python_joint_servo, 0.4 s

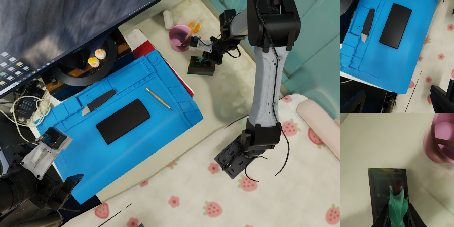R joints -36 142 74 -16 -24 -74, 365 -429 7, 31 27 -91, 63 -77 -1, 28. L joints -3 83 78 -77 24 70, 266 166 352, 11 -41 -91, -97 -26 0, 94. Camera 97 -11 868, 20 -17 -97, -65 -76 0
right.servo_j([-0.625, 2.480, 1.299, -0.287, -0.411, -1.292])
right.gripper.move(0.028)
left.servo_j([-0.060, 1.448, 1.363, -1.336, 0.414, 1.214])
left.gripper.move(0.094)

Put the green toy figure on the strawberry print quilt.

right.servo_j([-0.623, 2.379, 1.264, -0.355, -0.410, -1.289])
right.gripper.move(0.016)
left.servo_j([-0.058, 1.448, 1.361, -1.335, 0.416, 1.207])
left.gripper.move(0.095)
